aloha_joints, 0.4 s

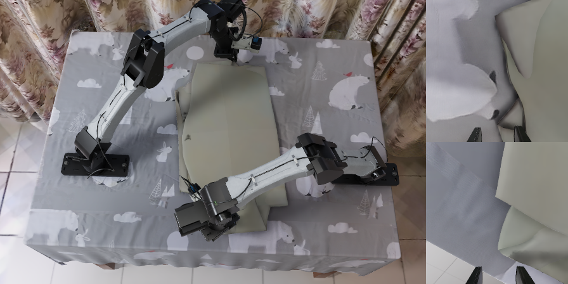R joints 113 137 122 -74 -1 75, -187 29 49, -1 0 -100, 62 -79 -1, 28. L joints -43 148 137 -60 12 57, 395 -11 43, 8 -36 -93, -97 18 -16, 28. Camera -446 19 1151, 42 2 -91, 4 -100 -1
[-0.743, 2.588, 2.387, -1.055, 0.205, 0.997, 0.30, 1.979, 2.397, 2.125, -1.292, -0.011, 1.313, 0.31]

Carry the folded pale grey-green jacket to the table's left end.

[-0.745, 2.629, 2.405, -1.042, 0.199, 0.979, 0.30, 1.975, 2.405, 2.064, -1.250, -0.004, 1.319, 0.31]
